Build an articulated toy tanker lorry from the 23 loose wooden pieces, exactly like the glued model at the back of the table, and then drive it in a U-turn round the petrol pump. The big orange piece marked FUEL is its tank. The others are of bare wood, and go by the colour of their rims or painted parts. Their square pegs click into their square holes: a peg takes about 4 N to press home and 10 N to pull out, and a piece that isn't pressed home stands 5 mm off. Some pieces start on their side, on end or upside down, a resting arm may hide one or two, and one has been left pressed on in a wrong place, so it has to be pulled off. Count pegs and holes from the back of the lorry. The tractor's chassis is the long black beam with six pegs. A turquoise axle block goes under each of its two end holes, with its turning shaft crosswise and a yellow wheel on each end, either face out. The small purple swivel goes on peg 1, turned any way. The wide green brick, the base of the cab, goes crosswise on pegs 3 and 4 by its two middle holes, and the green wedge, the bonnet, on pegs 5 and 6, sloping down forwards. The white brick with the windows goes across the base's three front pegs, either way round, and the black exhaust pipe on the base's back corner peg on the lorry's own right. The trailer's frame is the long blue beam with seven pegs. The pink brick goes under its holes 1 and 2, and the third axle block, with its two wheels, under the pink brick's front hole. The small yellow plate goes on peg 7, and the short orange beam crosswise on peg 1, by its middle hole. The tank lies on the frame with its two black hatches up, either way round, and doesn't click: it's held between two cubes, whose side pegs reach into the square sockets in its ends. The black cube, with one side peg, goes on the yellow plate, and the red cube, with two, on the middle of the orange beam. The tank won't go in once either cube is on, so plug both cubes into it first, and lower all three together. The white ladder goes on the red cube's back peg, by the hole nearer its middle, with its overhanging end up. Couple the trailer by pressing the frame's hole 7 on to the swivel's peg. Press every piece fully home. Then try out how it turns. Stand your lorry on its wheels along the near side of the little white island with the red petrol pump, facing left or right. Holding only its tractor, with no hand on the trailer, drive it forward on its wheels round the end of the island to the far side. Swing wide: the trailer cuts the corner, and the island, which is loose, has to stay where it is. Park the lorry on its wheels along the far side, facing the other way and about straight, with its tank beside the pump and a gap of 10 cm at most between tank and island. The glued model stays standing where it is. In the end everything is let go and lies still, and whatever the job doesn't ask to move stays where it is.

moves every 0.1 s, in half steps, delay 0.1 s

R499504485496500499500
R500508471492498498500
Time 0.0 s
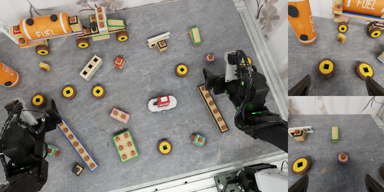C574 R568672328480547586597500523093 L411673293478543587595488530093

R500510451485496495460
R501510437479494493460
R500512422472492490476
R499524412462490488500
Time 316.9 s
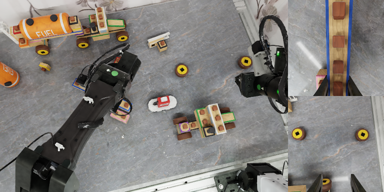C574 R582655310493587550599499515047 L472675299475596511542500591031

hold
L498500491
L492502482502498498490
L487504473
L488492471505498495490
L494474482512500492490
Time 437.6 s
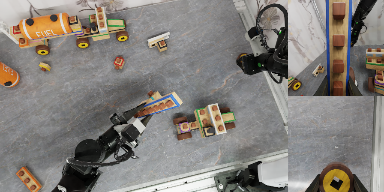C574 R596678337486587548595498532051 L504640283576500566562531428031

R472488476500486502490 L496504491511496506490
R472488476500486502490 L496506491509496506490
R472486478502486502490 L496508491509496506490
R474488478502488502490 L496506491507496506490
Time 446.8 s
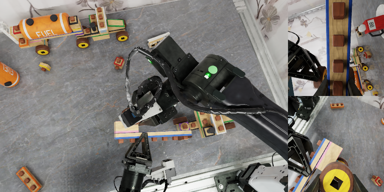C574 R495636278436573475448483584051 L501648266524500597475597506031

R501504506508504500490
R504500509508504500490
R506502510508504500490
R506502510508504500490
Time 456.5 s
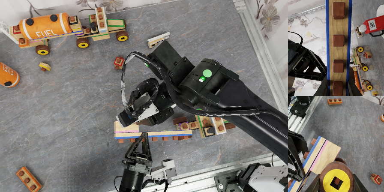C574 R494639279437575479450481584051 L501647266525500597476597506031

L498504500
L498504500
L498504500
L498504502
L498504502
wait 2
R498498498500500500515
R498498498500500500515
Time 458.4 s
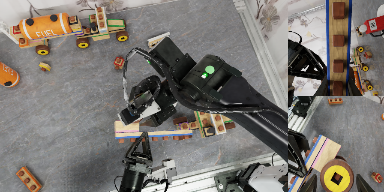C574 R495637280438575478450483585065 L501647266524500597475597506031

R521470498 L498506500
R513478495 L498506500
R508484493 L498506498
R505484495 L498504498
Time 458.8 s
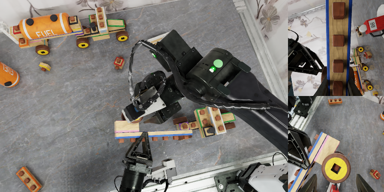C574 R498635281438575478450484585065 L501647266524500597475597506031

R503484495503498505500
R503484497503498505500
R503484497503498505500
R502486498
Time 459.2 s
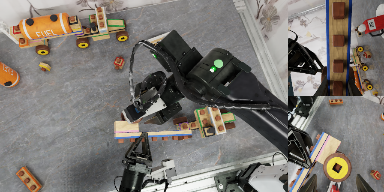C574 R498635281438575477449484584065 L501648266524500597475597506031

R502490498
R502494500
hold
hold
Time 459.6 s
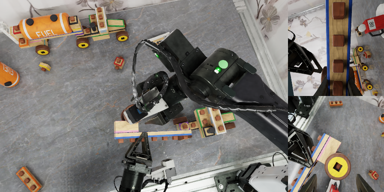C574 R498633280437574478449482584065 L501648266524500597475597506031

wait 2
R511492506500506498500 L502504498496504499490
R525486509498510498500 L505506495492508500490
R545488518499520496500 L508510491482512498490
R561496521498526491500 L508508490476516497490
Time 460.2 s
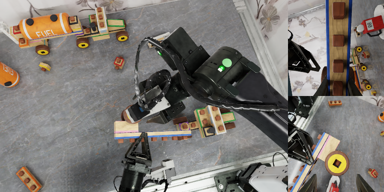C574 R500631282436574479451481585065 L500649266525502597475597504031

R573514524494536489500 L513512488466520497490
R578536525490544481500 L517522487457522499490
R578550529486550479500 L519528488449520499490
R572548534490552481500 L519526490445518498490
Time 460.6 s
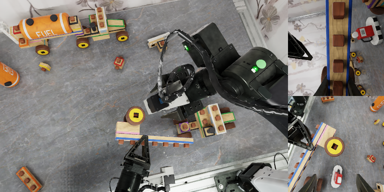C574 R511630285435575488465484592065 L501648263533514593479597492031

R568544537491554484500 L515528489441514498490
R566542537493556484500 L509530486439510499490
R561538538493556486500 L505528485439506499490
R559540537493558486500 L504524482439504497490
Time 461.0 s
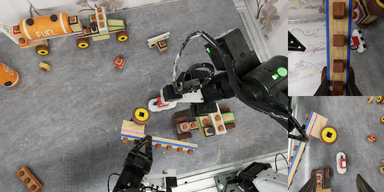C574 R523634288438579500488490599065 L504651263540536584481593469031

R559540539493558486500 L500518482440500495490
R559540537492558488500 L500514482440496495490
R561538540492560488500 L500510482440494495490
R561538538492560488500 L500512482442490496490
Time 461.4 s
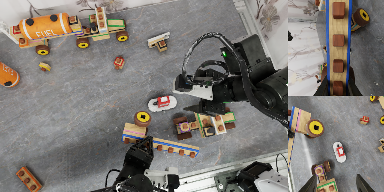C574 R532638291443582512513495599065 L505652261541557572483582445031

R559536537494560490500 L498518479439488497490
R559538537494560490500 L497520477439488499490
R561536538496560491500 L495516476441484500490
R563534538495560493500 L495512476441484500490
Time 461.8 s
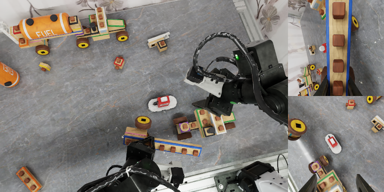C574 R541641295451584523539498592065 L506654260538573557490565425031

R563534538497560493500 L495512476443482500490
R565534539497562493500 L493512476443480500490
R565534539497562493500 L491510474443478500490
R567532539499562494500 L492510472442476502490
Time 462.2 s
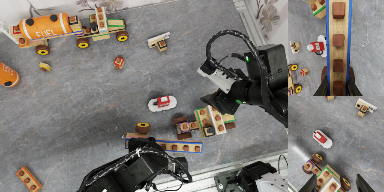C574 R550645298460586532562500578065 L507655259535584541499544410031

R571532540499562496500 L492508472442476502490
R574532538501560496500 L492508472444476502490
R578532539501560496500 L488510471448478503490
R578532539503560497500 L488508471452480504490
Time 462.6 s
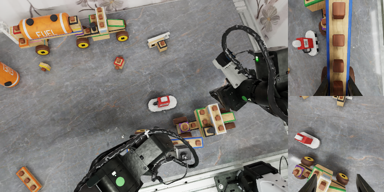C574 R560648301470587540581501558065 L508657259531592525510523403031

R577530541503558497500 L487506473458482503490
R574528538503552497500 L489504477464484505490
R556522533505540495500 L488500479471490502490
R549522529503532495500 L490504481477494503490
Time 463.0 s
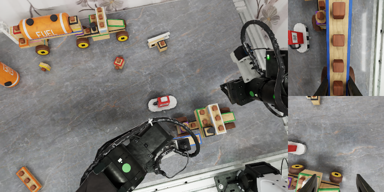C574 R570651305481587546593501536065 L508659257529595513519508402031

R544524524503528495500 L489508483483496503490
R544524524501526494500 L491510486485498503490
R540526521501524496500 L491510486487500501490
R535526520501520496500 L491508486489500502490
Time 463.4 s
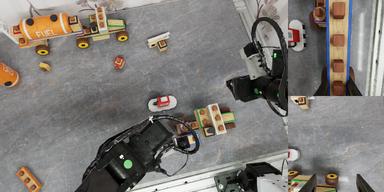C574 R575651307485586549597502526065 L508660257528595510521504402031

R531526519499516494500 L490508488489500502490
R529528518499516494500 L488508487489500502490
R529526518499514494500 L488506487489500502490
R531526517499516494500 L489506485489500502490
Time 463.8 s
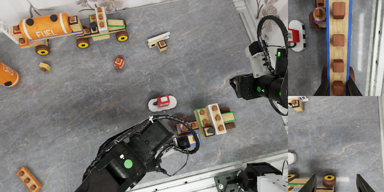C574 R578652308488586549598502521065 L508660257529595510522504402031

R526524514499514494500 L489506485489500502490
R520526512499510494500 L488506487489500504490
R514524509499508494500 L488506487491502504490
R514524509497508493500 L492504490493502505490
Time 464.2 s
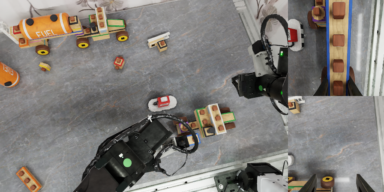C574 R580652309489586550598502519065 L507661256529595508522501402031

R514522509497508493500 L495502493
R514522509497508493500 L498500498
R513518507499506496500 L502496502
R509512504 L503496503
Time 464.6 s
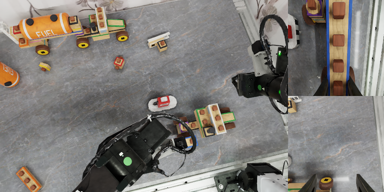C574 R581654310491586549599500517065 L506662255527596505522499402031

R505502505 L503496505
R501500504 L505494505
L505494505
L505494505
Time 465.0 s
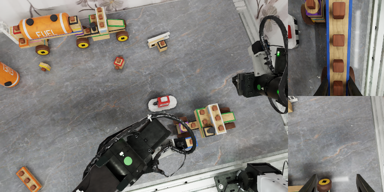C574 R582655310493586550599499515065 L506662255527596505521499402031

L503496503
hold
hold
hold
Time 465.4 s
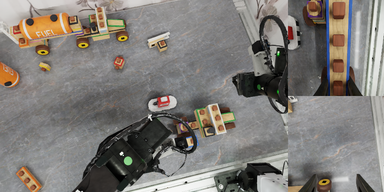C574 R582655310493586550599499515065 L506661255527596505521499402031

L497506512502500498490
L495510523
L492516537505500497490
L492520545
L499514535503502495490
L502512531503504495490
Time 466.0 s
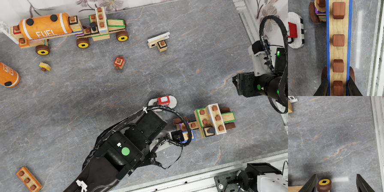C574 R582655310493586550599499515065 L504664260527596506522500403031

L505508526504504493490
L504506528506504493490
L505506526506502493490
L503506523503502495490
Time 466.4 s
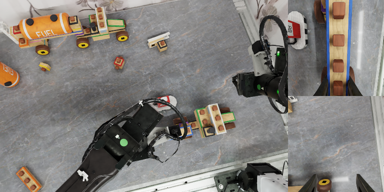C574 R582655310493586550599499515065 L503666264528596506521500402031

L504506521503502495490
L504504517
L505502515503502495490
L504500517503502495490
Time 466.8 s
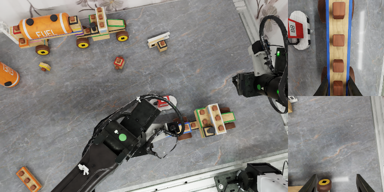C574 R582655310493586550599499515065 L503667266528596507521501402031

L505500513
L506498511
L507498508
L507498506
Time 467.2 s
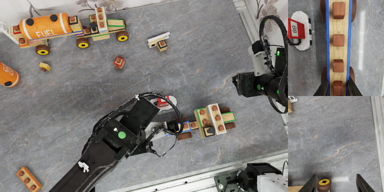C574 R582655310493586550599499515065 L503667267529596507521501402031

L507498506
L507498506
L505498505
L503498503
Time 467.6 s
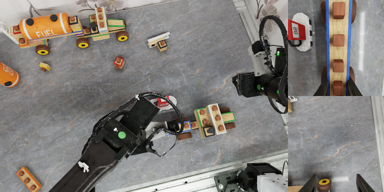C574 R582655310493586550599499515065 L503667267530595507520501402031

hold
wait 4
L500506500498500502490
L500512498
L500510498
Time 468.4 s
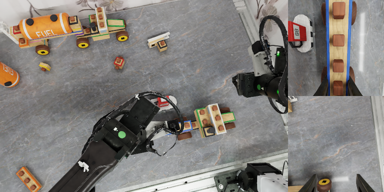C574 R582655310493586550599499515065 L504667268530595508520501402031

L501506496
L499504496
L499504496
L499504496
L499504496
L499504496
L499504496
L499504496
L499504496
L499504496
L499504496
L499504496
L499506496
L499506496497502503490
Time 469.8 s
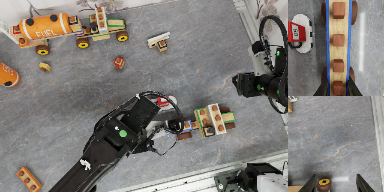C574 R582655310493586550599499515065 L504668268530595507520501402031

L499504496
hold
hold
hold
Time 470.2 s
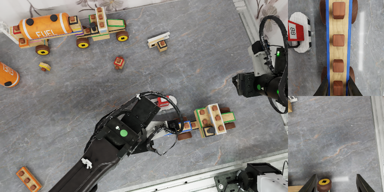C574 R582655310493586550599499515065 L504669268529595506520500402031

hold
hold
hold
hold
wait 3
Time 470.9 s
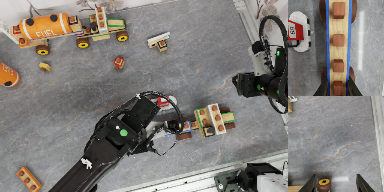C574 R582655310493586550599499515065 L503669267529596506520500402031

hold
L499502504
L499502506
L499502506
L499502504
L499504504
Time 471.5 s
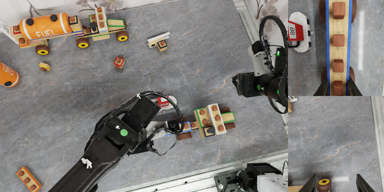C574 R582655310493586550599499515065 L504669268529596506519500402031

L500506502
L500508502500498500490
L500510502
L500510502
L500510502
L498510500
L498508500
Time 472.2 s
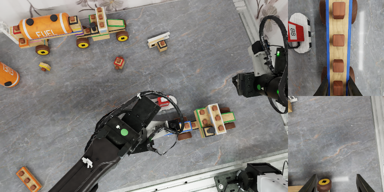C574 R582655310493586550599499515065 L504669268529595506519500402031

L498508498
L497508497
L497506497
L496502499
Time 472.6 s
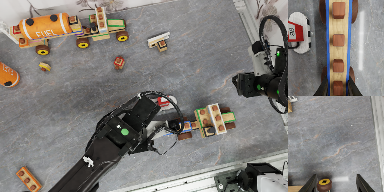C574 R582655310493586550599499515065 L504670268529596506520500402031

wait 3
L497504497498500502490
L493508496497500503490
L491514494497500505490
L489518494496500507490
L488522491496500507490
L484524490494500509490
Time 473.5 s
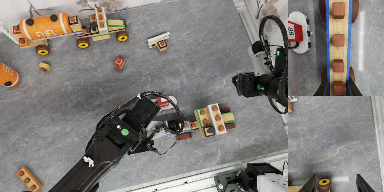C574 R582655310493586550599499515065 L504670268529595506520500402031

L482526490494498509490
L480526488494498511490
L480526488494498511490
L480522488494498511490
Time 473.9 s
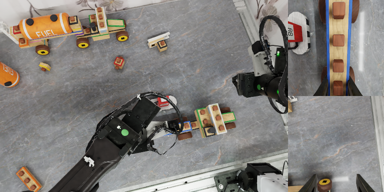C574 R582655310493586550599499515065 L504671268530595506520500402031

L480522488494498511490
L480522488493498513490
L478522487493498513490
L480522488494500511490
L482520490494498511490
L482520490494500511490
L482520490494500511490
L482520490494500511490
L482520490494500511490
L482520490494500511490
L482520490494500511490
L482520490494500511490
L482520490494500511490
L482520490494500511490
L482520490494500511516
L482520490494500511517
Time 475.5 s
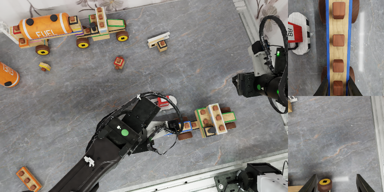C574 R582655310493586550599499515065 L504671268530595506520500402031

L482520490494500511515
L502494500
L519472514509500488500
L521472517509500488500
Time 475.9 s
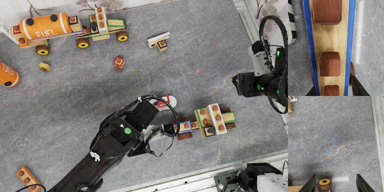C574 R582655310493586550599499515065 L499677265520598500521496402046

L519472514509500488500
L526456520512500484500
L534438524513502478500
L530430521512502480500
L520434512507502485500
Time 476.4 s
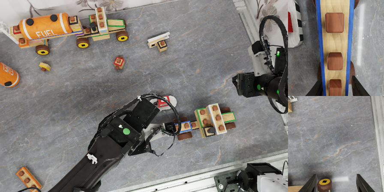C574 R582655310493586550599499515065 L501673267524597504520499402046

L505448503502500490500
L499456496
L497470495
L499478496
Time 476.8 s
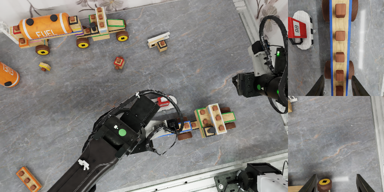C574 R582655310493586550599499515065 L502666268527596507521501402046

L502486498
L502488498
L504486499
L504486501
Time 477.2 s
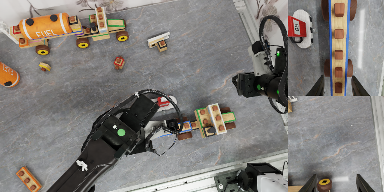C574 R582655310493586550599499515065 L502665267527596506521500402046

L504488501
L504490501
L504496501
hold
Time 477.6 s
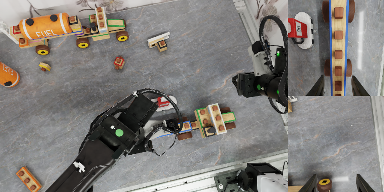C574 R582655310493586550599499515065 L502664267529596506520500402046

hold
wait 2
L493488503
L487472505500496498500
L463464519501490494500
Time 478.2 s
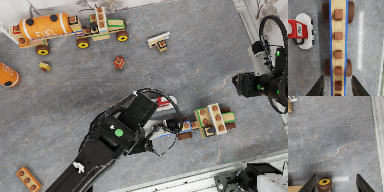C574 R582655310493586550599499515065 L502663268529595506520500402046

L443460529502486492500
L450472522501488494500
L448484524501488494500
L445494527500488490500
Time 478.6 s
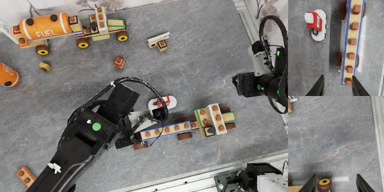C574 R582655310493586550599499515065 L494657273532594511528501404046

L433496535501484488500
L422502539503480486500
L428506538503482484500
L434508539506482483500
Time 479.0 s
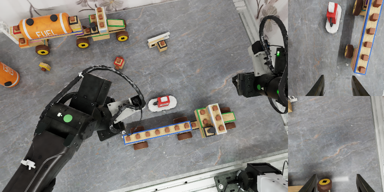C574 R582655310493586550599499515065 L482655279536592516539500408046

L459508530505488487500
L459508530507488485500
L454508533508486483500
L438510542510480482500
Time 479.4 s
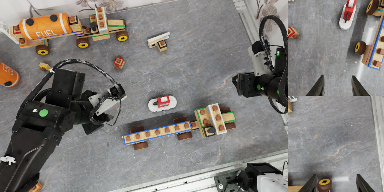C574 R582655310493586550599499515065 L472655285540589522548500412046

L428510548512476482500
L434512549514476481500
L439510548514478481500
L438510550514478481500
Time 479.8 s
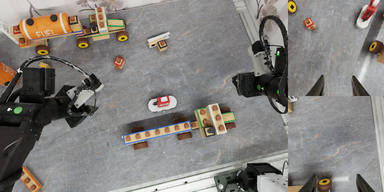C574 R582655310493586550599499515065 L459656292543584532561499421046

L438512552516478481500
L438520550514476481500
L436530550512476480500
L435534554512476480500
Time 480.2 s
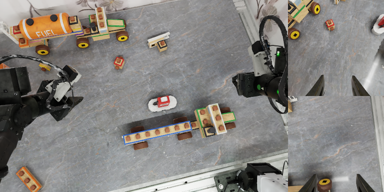C574 R582655310493586550599499515065 L447654299544577546571502429046

L433538555512476480500
L457534540509484486500
L457534540509484486500
L452534543511484486500
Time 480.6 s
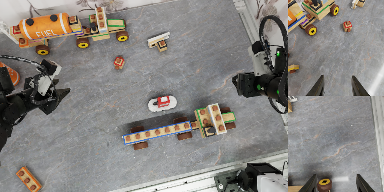C574 R582655310493586550599499515065 L436657306543571556579501439046

L434540549512478484500
L449540538509482488500
L451540539509484488500
L450540542513484488500
